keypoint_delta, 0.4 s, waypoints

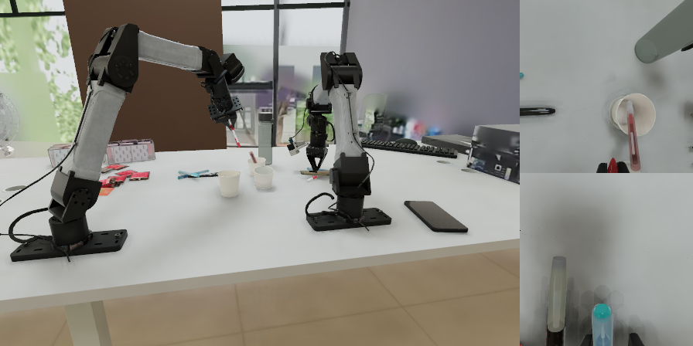R 216 311 1030, 1 100 0, 41 0 91, 24. L -97 139 956, 16 78 60, 94 -31 16, 8. Camera 329, 0 31 95, 100 0 0

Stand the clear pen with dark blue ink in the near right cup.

R500500500500500504496500496 L497492499501495504516491507
